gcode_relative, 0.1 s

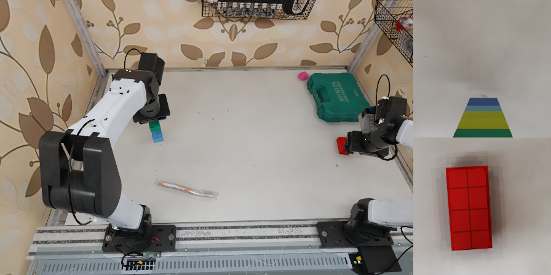R 258 -385 67, 36 -12 -92, -22 -97 4, 60. L 326 279 167, 40 11 -91, 26 -97 0, 31. Camera -175 122 748, 58 -1 -81, -2 -100 0

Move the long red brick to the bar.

T1 G91 G1 X0.0 Y0.0 Z0.0 A0.0 B0.0 C0.0 S59.7
T2 G91 G1 X-0.2 Y2.6 Z-2.1 A-0.1 B0.1 C0.4 S0.0
